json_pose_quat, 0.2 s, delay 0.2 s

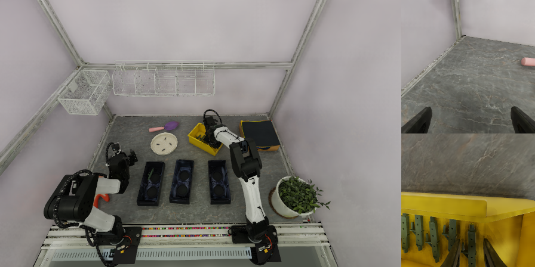R 490 -142 23, 37 0 -93, -50 -84 -20, 29. L 378 361 96, 87 38 -31, 39 -92 -3, 92. Camera -121 -68 877, 63 0 -78, -1 -100 -1
{"right": {"position": [0.490, -0.142, 0.023], "rotation": [0.051, -0.943, 0.274, -0.181], "gripper": 0.029}, "left": {"position": [0.378, 0.361, 0.096], "rotation": [0.129, -0.794, -0.151, -0.575], "gripper": 0.092}}

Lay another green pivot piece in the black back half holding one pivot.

{"right": {"position": [0.486, -0.141, 0.009], "rotation": [0.051, -0.945, 0.270, -0.176], "gripper": 0.014}}
